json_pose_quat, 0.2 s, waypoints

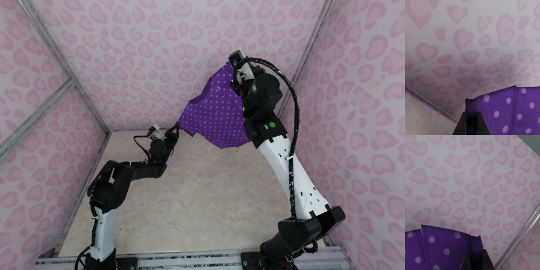R 467 -224 580, 96 -7 27, -21 -83 52, 11. L 563 62 210, 93 -33 14, -25 -31 92, 11. Camera -67 -64 832, 67 -1 -74, -3 -100 -2
{"right": {"position": [0.467, -0.224, 0.580], "rotation": [0.253, 0.585, 0.149, 0.756], "gripper": 0.011}, "left": {"position": [0.563, 0.062, 0.210], "rotation": [0.523, 0.595, 0.272, 0.546], "gripper": 0.011}}

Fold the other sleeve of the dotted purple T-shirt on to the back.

{"right": {"position": [0.439, -0.226, 0.585], "rotation": [0.205, 0.619, 0.121, 0.748], "gripper": 0.000}, "left": {"position": [0.535, 0.088, 0.249], "rotation": [0.509, 0.612, 0.236, 0.558], "gripper": 0.000}}
